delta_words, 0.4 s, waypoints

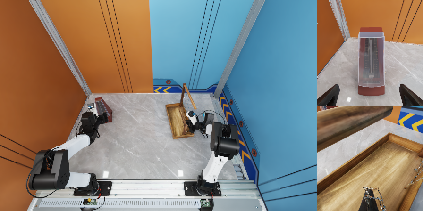R 181 824 531, -75 41 53, 60 5 80, 1. L -413 724 542, -19 36 91, 98 1 20, 92. Camera 881, -1 77 64, 100 1 0

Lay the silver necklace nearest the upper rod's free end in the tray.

R down 1 tipright 1 open 33 L right 0 tipaway 0 open 1
